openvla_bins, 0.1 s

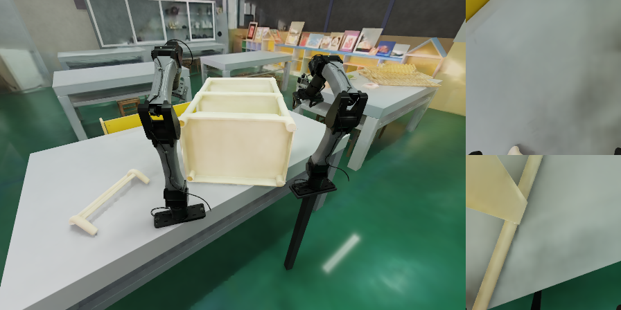R 352 -249 996, -13 47 87, 96 -15 23, 92. L -277 -261 872, -35 27 90, 93 24 29, 84. Camera 664, 0 -83 -56

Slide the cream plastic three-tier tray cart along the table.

128 128 128 128 128 128 255 138 123 132 129 127 137 230
